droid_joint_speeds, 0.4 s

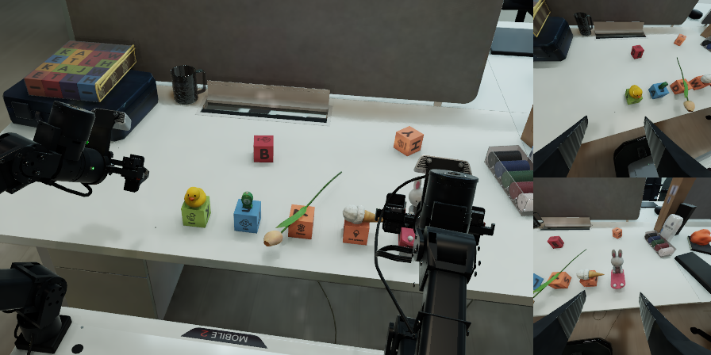R joints -7 17 32 -40 -2 0, 213 -317 196, 88 -6 -47, -7 -100 -1, 74. L joints -25 38 40 -38 -6 -9, 240 220 192, 76 -23 -61, -22 -97 8, 75. Camera -461 -166 762, 78 14 -61, 17 -98 0

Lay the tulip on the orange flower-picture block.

[0.00, 0.00, 0.00, 0.00, 0.00, 0.00, 0.14, 1.10, -0.61, -0.27, 0.07, 0.23, 0.31, 0.15]
